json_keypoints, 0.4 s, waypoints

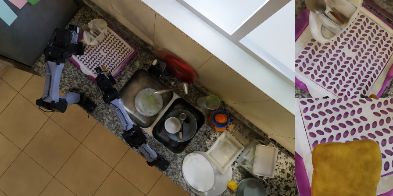R 218 268 255, 27 62 -73, 92 -40 0, 49. L 269 426 419, 45 12 -88, 51 -85 14, 31. Camera 208 -82 1473, 6 4 -100, 62 -79 0
{"right": {"points": [184.9, 193.0, 342.7, 185.8, 281.6, 254.7, 249.5, 253.8, 254.8]}, "left": {"points": [214.9, 411.9, 524.9, 282.4, 404.7, 422.6, 256.2, 448.3, 415.3]}}

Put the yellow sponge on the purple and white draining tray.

{"right": {"points": [201.1, 242.1, 288.6, 216.2, 323.8, 200.9, 243.1, 313.9, 200.9]}, "left": {"points": [209.5, 434.4, 541.3, 281.1, 427.6, 441.8, 256.7, 472.4, 434.5]}}
